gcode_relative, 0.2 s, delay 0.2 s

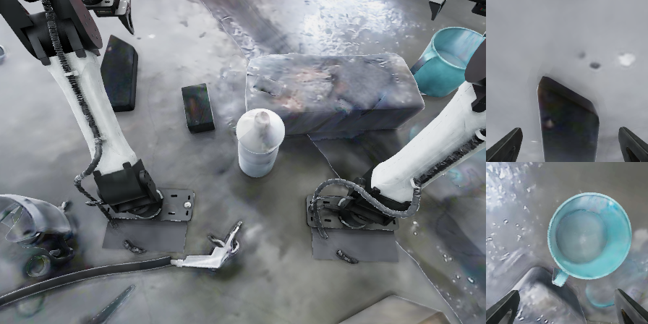R 367 -416 187, 17 -28 -94, -59 -80 13, 94. L 452 385 72, -2 0 -100, 7 -100 0, 94. Camera -78 4 547, 33 3 -94, 4 -100 -1

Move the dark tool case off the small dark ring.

T1 G91 G1 X-0.6 Y0.1 Z0.1 A-0.1 B-0.2 C0.0 S93.9
T2 G91 G1 X0.0 Y0.0 Z-0.3
